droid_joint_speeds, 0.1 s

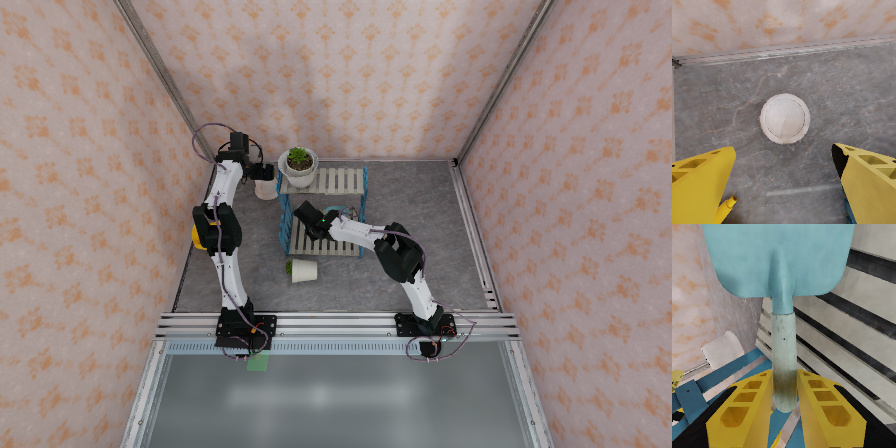R joints 53 123 94 -27 18 114, 363 94 75, 56 24 -79, -73 -31 -61, 22. L joints 5 126 119 -52 4 5, 549 309 147, 50 -5 -86, -8 -100 1, 93. Camera -160 -4 985, 50 0 -87, 0 -100 -1

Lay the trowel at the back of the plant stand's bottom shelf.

[0.01, 0.00, -0.01, 0.01, 0.03, 0.00, 1.00, 0.01, -0.02, -0.04, 0.03, 0.02, 0.01, 0.00]
